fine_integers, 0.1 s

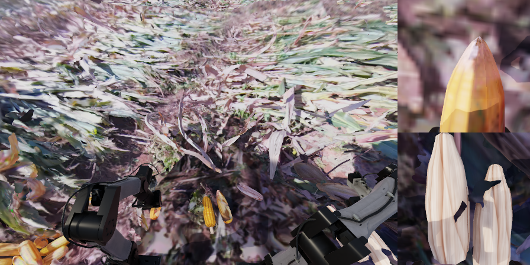R 142 -529 407, 3 -23 -97, 2 -97 23, 68. L 244 213 163, 9 -20 -98, 13 -97 21, 43. Camera -113 -19 1023, 70 5 -71, 6 -100 -1
14197,-52884,40716,29072,305,456,6764,24377,21316,16298,29247,2037,1109,4313

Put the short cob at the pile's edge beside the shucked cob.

14204,-52895,40741,29059,285,473,6740,25547,17359,17593,28872,3022,2769,2990
